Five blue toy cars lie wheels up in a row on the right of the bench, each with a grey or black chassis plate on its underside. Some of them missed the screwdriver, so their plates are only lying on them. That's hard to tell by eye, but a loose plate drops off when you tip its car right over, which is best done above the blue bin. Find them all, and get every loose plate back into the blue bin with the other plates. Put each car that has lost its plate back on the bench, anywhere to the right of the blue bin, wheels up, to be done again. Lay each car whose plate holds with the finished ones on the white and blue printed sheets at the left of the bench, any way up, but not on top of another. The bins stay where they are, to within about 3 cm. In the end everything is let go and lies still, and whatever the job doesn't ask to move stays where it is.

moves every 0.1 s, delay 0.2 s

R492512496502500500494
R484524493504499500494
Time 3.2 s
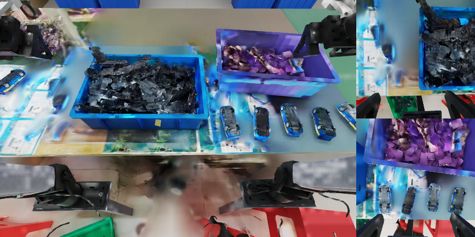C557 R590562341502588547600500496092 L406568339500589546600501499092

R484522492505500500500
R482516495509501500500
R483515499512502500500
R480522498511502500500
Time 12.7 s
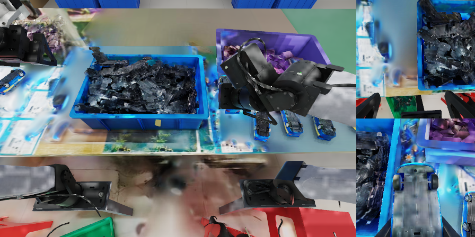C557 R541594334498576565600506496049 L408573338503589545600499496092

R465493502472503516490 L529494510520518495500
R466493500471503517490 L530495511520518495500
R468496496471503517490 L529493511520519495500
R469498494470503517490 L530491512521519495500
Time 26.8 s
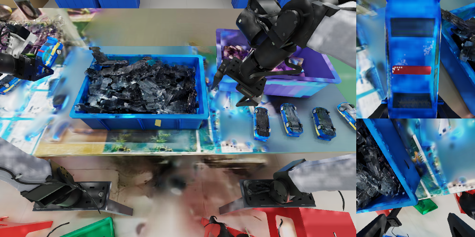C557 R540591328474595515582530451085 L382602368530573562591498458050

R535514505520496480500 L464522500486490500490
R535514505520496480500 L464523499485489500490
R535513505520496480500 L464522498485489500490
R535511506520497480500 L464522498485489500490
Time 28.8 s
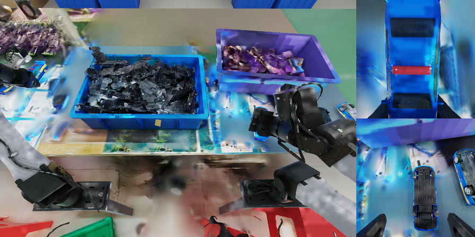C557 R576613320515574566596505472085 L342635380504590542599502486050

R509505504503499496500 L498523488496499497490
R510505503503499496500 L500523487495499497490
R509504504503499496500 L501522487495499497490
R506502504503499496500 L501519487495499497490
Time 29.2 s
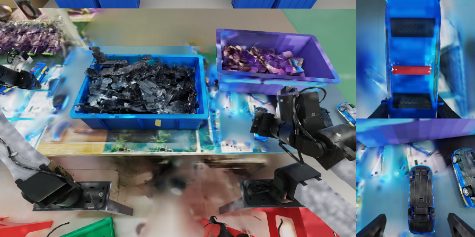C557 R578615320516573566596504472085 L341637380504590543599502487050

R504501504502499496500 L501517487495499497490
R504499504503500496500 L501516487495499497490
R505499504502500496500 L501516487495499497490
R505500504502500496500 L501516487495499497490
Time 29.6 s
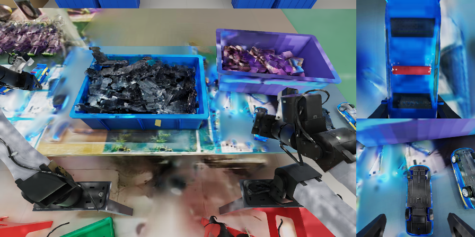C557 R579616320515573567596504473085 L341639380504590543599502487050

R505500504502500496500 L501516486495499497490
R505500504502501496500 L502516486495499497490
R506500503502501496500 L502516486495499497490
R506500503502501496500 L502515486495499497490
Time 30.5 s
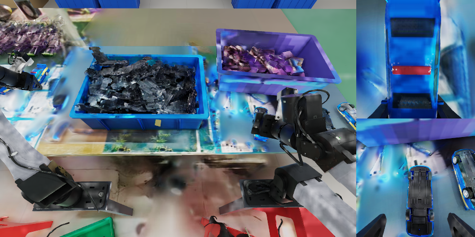C557 R579616320515572567597504475085 L341639380504590543599502487050

R504498502501502497500 L502515487494499498490
R504498501 L502515487494499498490
R503499501 L502515487494499498490
R503499501 L502515487494499498490
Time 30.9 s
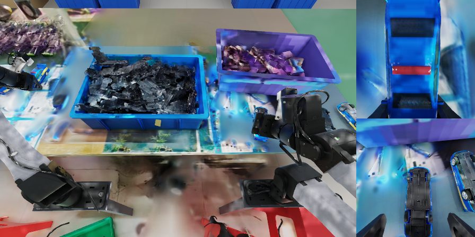C557 R579616321516571568597503474085 L341639380505590544599501487050

R503499501 L502514487494499498490
R503499501 L502515487494499498490
R503499501 L502515487494499498490
R502499501 L502514487494499498490
R502499501 L502515487494499498490
L502515487494499498490
R502499501 L502515487494499498490
R502508505 L501507493497499499490
R503516509500503499500 L500500500500500500490
R504526514500503499500 L500500500500500500521
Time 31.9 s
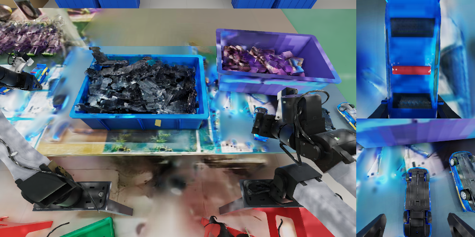C557 R579616321517571568596503474085 L341639380505590544599501487050

R505529517501504499500 L500500500500500500521
R504523520503503499500 L500501499500500500519
R502515522505501500500 L501501498
R502507521506501500500 L501501498
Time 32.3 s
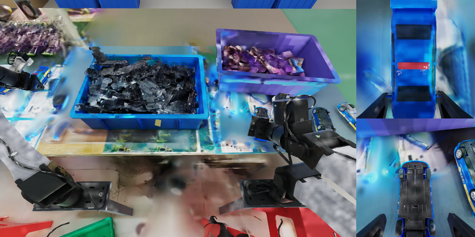C557 R580626323519574564596500471085 L341639381504590544599502487069

R501503519506500501500 L501501497
R498500515506499501500 L501501497
R498500511504499501500 L501501497
R498500506503499501460 L502501497
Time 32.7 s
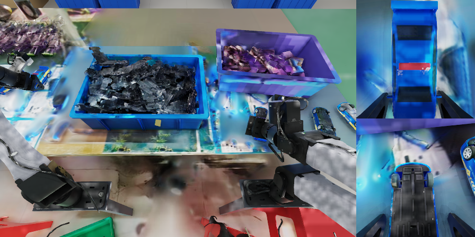C557 R582631327521573565595500469085 L341639381504589545599502487069

R498500504501499501460 L502501497
R498501502501499501460 L501501498
R499501501500499500460 L501501497
R499501501500499500460 L501501498
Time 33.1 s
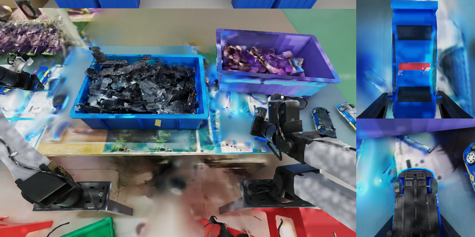C557 R581631328521572567595501470050 L341639381504589545599502487069

R499501501500500500460 L502501498
R499487501 L501488493
R499473501 L501475489
R497455500 L501459484
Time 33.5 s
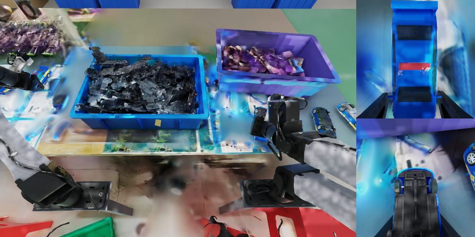C557 R581631328520571567595501470050 L341639381504589545599502487069

R496442500 L500442480
R492442493497500500490 L500433482
R489449485494501500490 L501429488
R491467483492502499490 L505444491
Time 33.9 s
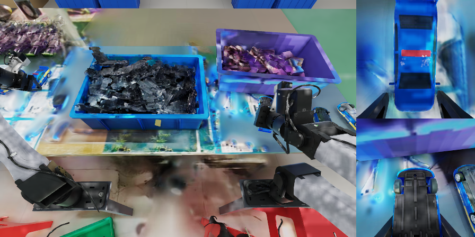C557 R580616331519567571596503472050 L340635377505590542599500488069

R498481484492505499490 L509462491
R504492486493506498490 L510476491
R504493489495506498490 L508479493
R502488492498505499490 L506477494
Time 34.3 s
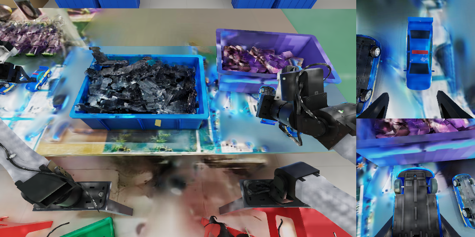C557 R576604329516569570597503474050 L339625377503590544599502489069

R501485495499504500490 L506477495
R502484496500504500490 L505477496
R502487497499504499490 L505477496
R502491497499503499490 L505477496
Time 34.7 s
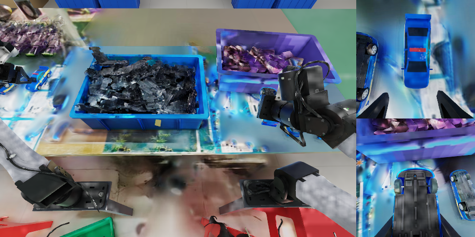C557 R575602327518571569596502473050 L339625376504590543599501489069

R503492498499503499490 L505477496
R504493498499504499490 L505477496
R503493499500504499490 L505477496
R503493499500503500490 L505477496
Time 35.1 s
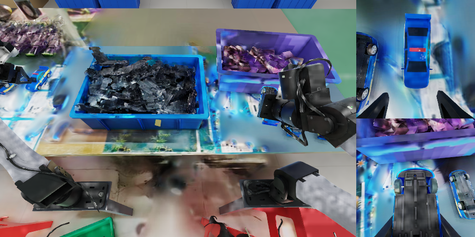C557 R575601327518571568596502473050 L339625376504590543599501489069

R503493499500503500490 L505477496
R503493499 L505477496
R502493499 L505477496
R502493499 L504477497
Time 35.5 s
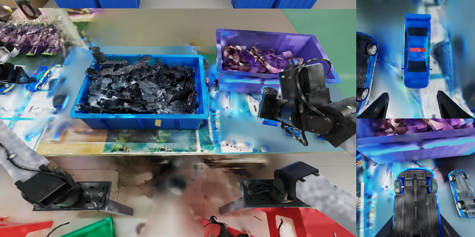C557 R575601327518571568596502473050 L339625376504590543599501488069

R502493499 L503477498
R502493499 L503476499
R501493499 L502476499
R502493499 L502477499
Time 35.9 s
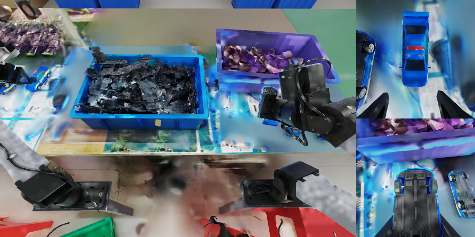C557 R575601327518571568596502473050 L340625375505591542599500488069

R502494500 L502477499
R503495499 L503478498
R502495499 L503478498
R502495499 L503478498
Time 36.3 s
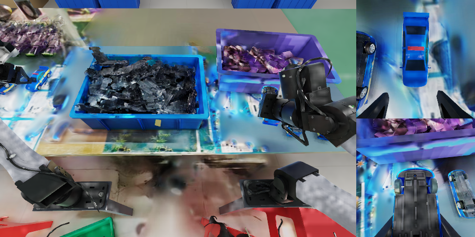C557 R575601327518571568596502472050 L340625375505591542599501488069

R502495500 L503478498
R503494500 L503479498
R502494500 L502481499
R502494500 L502485499
R502495500 L502488499
R503495500 L502488499
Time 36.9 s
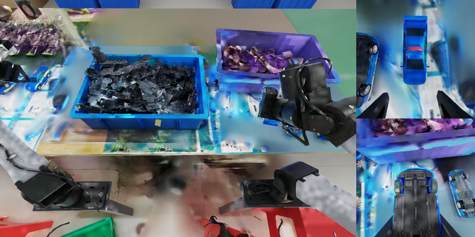C557 R575601327518571568596502472050 L340622375504590543599501488069

R502495500 L502488500
R502495500 L502488499
R487492503497503502490 L514483495504504499523
R473488506494503505490 L526479491507507498523
R470488507493503506490 L531478490507508497512
R471489506492506507490 L533476493510509497500
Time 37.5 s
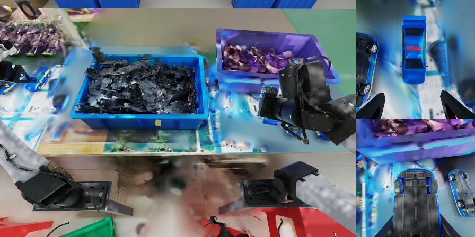C557 R573600327517572567596502473050 L342622374505590543599500487086

R471491503490508507490 L535477496513510498500
R466488504490507508490 L541481494513511496500
R463489504489507509490 L542479496514512497500
R464491502488507509490 L541476498515513497500
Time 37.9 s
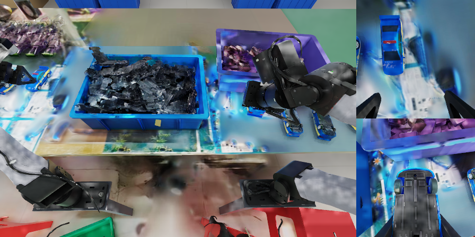C557 R561596332512579560596507472050 L352616368512588547598497480091

R462492501487506509490 L542477498515513497500
R461493500486505509490 L544478498515514497500
R461494499485505509490 L546479497514514496500
R461495498485505509490 L545479496514514496500
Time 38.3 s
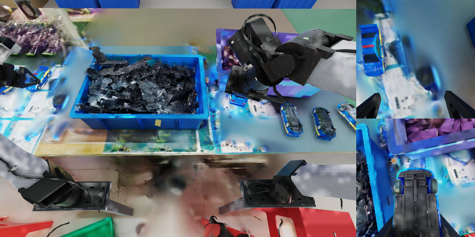C557 R548592337506584553594513468050 L364611364520582554596496472091

R461495497484504509490 L546479495514514496500
R460496496483504510490 L546479494514513495500
R461496496482504510490 L546480493514513495500
R463497494479504512490 L546480493514513495500
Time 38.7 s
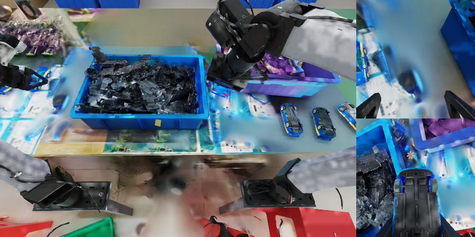C557 R534588341498589545591520464050 L376605361528575559592496461091

R466498492476504514490 L546480493514513495500
R469498489473503515490 L547480493514514495500
R471499488472503516490 L547480493514514495500
R474499489471504516490 L547483493513514494500
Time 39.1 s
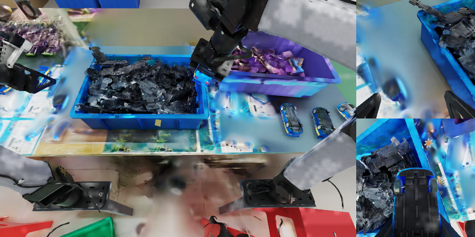C557 R521585344485593532587528459050 L389600357537568563587497452091

R474500487470504516490 L548484493513514494500
R472499487470503517490 L549487495514514493500
R471498486470503518490 L549488496514514493500
R471497486469503518490 L549488497514514493500
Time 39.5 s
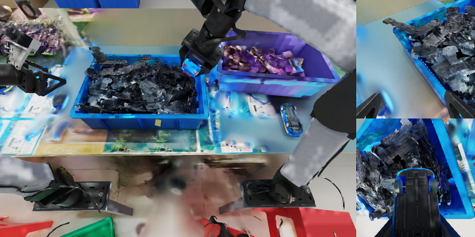C557 R513583347469594514580534450050 L403595354547559565581500441091

R471495487469503518490 L548488499514514492500
R472495487469503518490 L548488499514513492500
R474495487469503519490 L547488498514513491500
R476495486468502519490 L547487498514513492500
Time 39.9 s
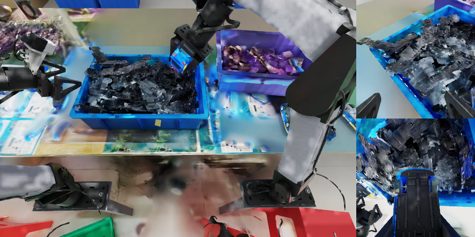C557 R504581350451587497572538441050 L418593352559550564572504431091

R477493487468502519490 L546486499514513492500
R477492488468502520490 L546486499514513492500
R477491488468502520490 L545486499514512492500
R477490490468503521490 L545485498514512492500
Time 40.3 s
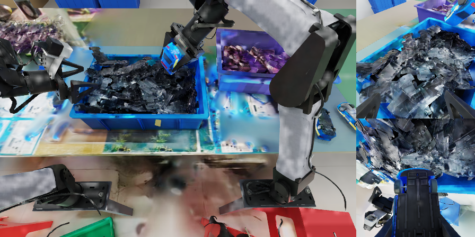C557 R497581350436575481563537432050 L433592350569540560563508423091

R476489493469503521490 L543484499515512492500
R481492495475502517490 L530485500512508493500
R483496497477501515490 L526485501511507494500
R484498498477501514490 L525485500510507495500
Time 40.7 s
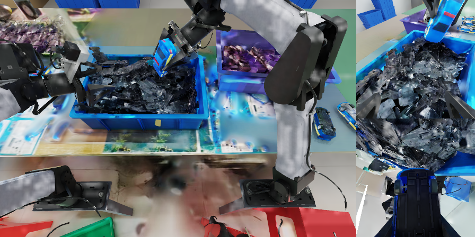C557 R492579349424557469555532423050 L448590349578529555553513416091

R485499499477501514490 L526487498510508495500
R488500499480501511490 L520491499508505496500
R490499499482500510490 L515493500507504497500
R491497499484500510490 L514494500506503497500
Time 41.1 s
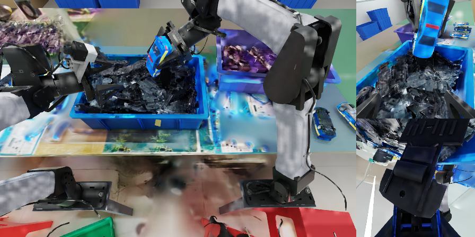C557 R488578349417543464550527418050 L455587348583522551548517414091

R492497498485500509490 L513496501505503498500
R493497497485499509490 L512499501504502498500
R494492496487499509490 L511499502503502498500
R494488496488499509490 L511502502503501498500
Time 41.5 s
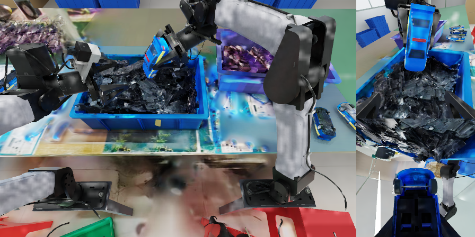C557 R485580350414535462547522414050 L460585348586517548544521413091

R495488495489498509490 L510502503502501498500
R497485493491498508490 L507503503
R498484492493497507490 L504503504
R500484490494497506490 L502503504
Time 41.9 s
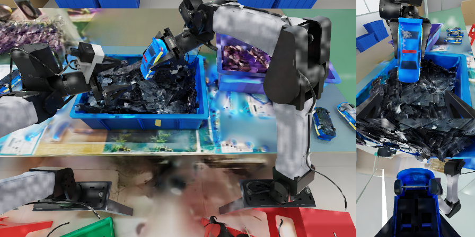C557 R483582351412529462544518412050 L463584347588515546542523412091

R501483490495497505490 L502505504
R501484489495497505490 L502505504
R502484488495497505490 L502505504
R502484488495496505490 L502506503
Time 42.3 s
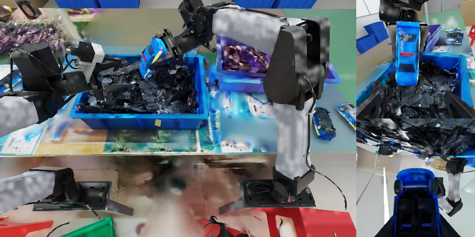C557 R483582352411527462543518412050 L463583347588514546542524412091

R502484488495496504490 L502505503
R502483488495496504490 L502506503
R502483489495496504490 L502505504
R502483489495496504490 L502505504
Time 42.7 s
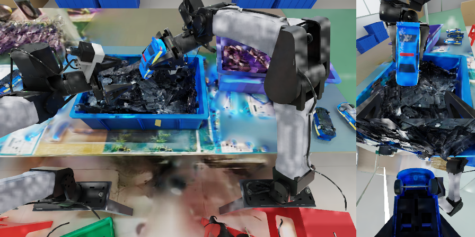C557 R483582352411526462543518411050 L463583347588514546542524412091

R502483489495496504490 L502505503
R502484488495496504490 L502505503
R502485488495496504490 L502505503
R502486490496497503490 L502505504
R502487490496497503490 L502505504
R502487490496497503490 L502505503
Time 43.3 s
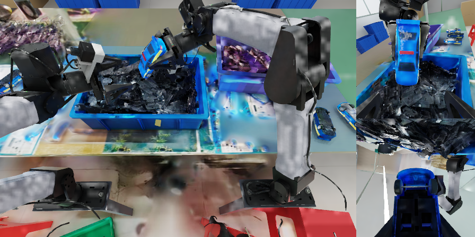C557 R483581352411525461543518412050 L463584347588514546542524412091

R502488491496497503490 L502505503
R502488491496498503490 L502505503
R502488491496498502490 L502505503
R502489491496498502490 L502505503
R502489491496498502490 L501504503
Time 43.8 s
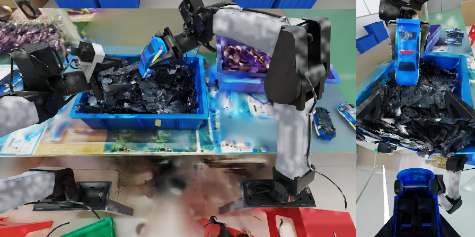C557 R483581351411524461544518412050 L463584347588514546542524412091

R502489491496498502490 L500502503
R502489491496498502490
R502489491496498502490
R502489491496498502490
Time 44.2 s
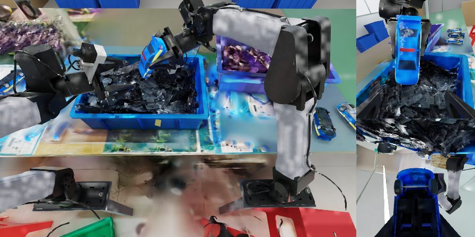C557 R483581351411524461544518412050 L464585348587514546543523413091

R502490492497498502490
R512496490504497497490
R521504489510496491490
R528508487517494487490
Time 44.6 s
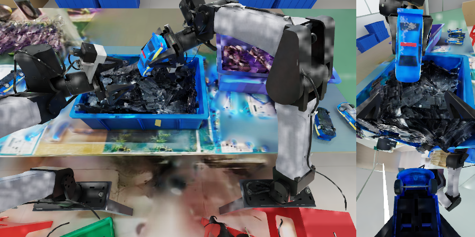C557 R483578350411523460544518412050 L464585348587514547543523413091

R533515489521494483490
R536525489521494480490
R538527488521494479490
R539522488523494479490
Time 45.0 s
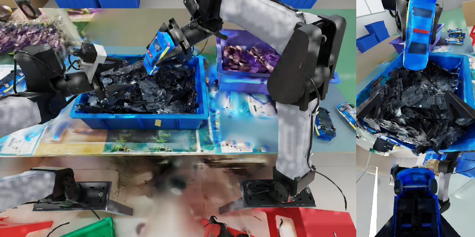C557 R489575347415536461550528418050 L463585348587514547543523413091

R540516487525493480490
R540517488525493480490
R540522490524493479490
R540525492523493478490
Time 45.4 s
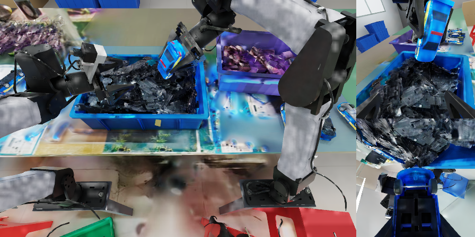C557 R499577344424557468559537428050 L463585348587514547543523413091

R540526493523494478490
R540524494524493478490
R539522495525493478490
R538519499526493479490
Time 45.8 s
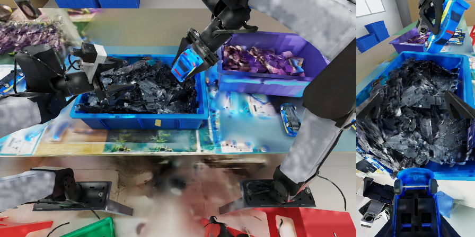C557 R509579339436574478568541440050 L463585348587514547543523413091

R537520501527493479490
R534519503528492479490
R533518504528492479490
R533518507529492480490
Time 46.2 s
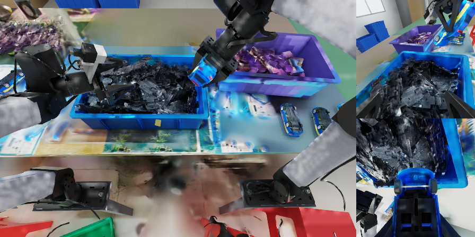C557 R520581334450587492578540452050 L463585348587514547543523413091

R534518509529493480490
R533519511529493479490
R531519514530493479490
R530520516530493479490
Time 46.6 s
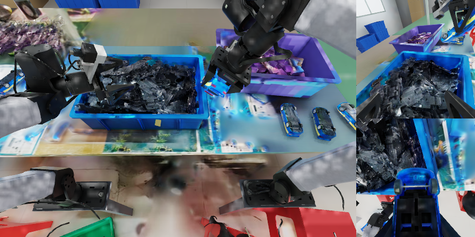C557 R529584329464593509586537466050 L463585348587514547543523413091

R530520517531494479490
R529518518531494479490
R529515519532494479490
R529513520532495479490
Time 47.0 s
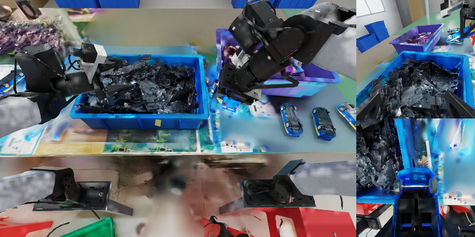C557 R537590326477593528594529480050 L463585348587514547543523413091

R529512520532496479490
R526519522530496481490
R523525524528497483490
R520526525525498485490
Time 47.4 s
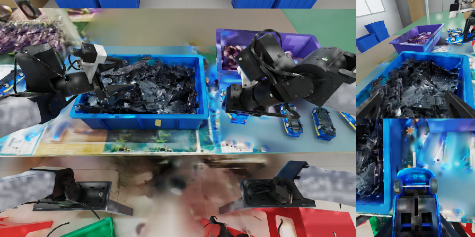C557 R545597323488587547598517493050 L463585348587514547543523413091

R513526527521499488490
R507525528519500491490
R505527528516501493490
R504528526514502495490
